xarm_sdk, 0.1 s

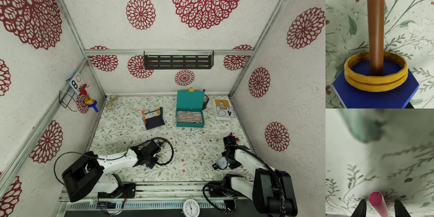R 149 -379 16, 7 -37 -93, 95 30 -4, 34. L 167 116 27, 26 -22 -94, -62 -78 1, 43. Camera -127 54 885, 64 -1 -77, -1 -100 0
right.set_servo_cartesian([149.3, -379.4, 16.1, -177.4, 21.9, 108.5])
right.set_gripper_position(314)
left.set_servo_cartesian([167.2, 116.1, 26.9, 179.6, -19.9, -38.3])
left.set_gripper_position(393)

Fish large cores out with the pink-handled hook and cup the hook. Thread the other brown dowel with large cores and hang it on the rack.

right.set_servo_cartesian([146.1, -380.3, 13.8, -177.1, 22.6, 108.6])
right.set_gripper_position(309)
left.set_servo_cartesian([165.9, 118.9, 23.1, 180.1, -19.2, -37.8])
left.set_gripper_position(399)
